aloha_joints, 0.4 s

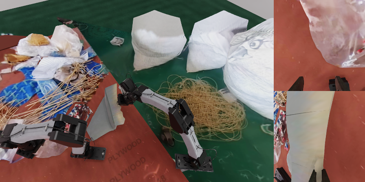R joints 52 129 107 -36 -18 39, 302 168 110, 7 60 -80, 35 -76 -55, 9. L joints 96 74 59 -68 -1 20, -26 540 139, -3 12 -99, 97 -23 -5, 49. Camera -147 28 940, 56 3 -83, 8 -100 2
[1.672, 1.300, 1.032, -1.182, -0.015, 0.341, 0.53, 0.912, 2.245, 1.873, -0.621, -0.318, 0.674, 0.09]

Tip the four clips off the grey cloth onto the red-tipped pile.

[1.672, 1.300, 1.032, -1.182, -0.015, 0.341, 0.54, 0.755, 2.173, 1.533, -0.385, -0.461, 0.539, 0.00]
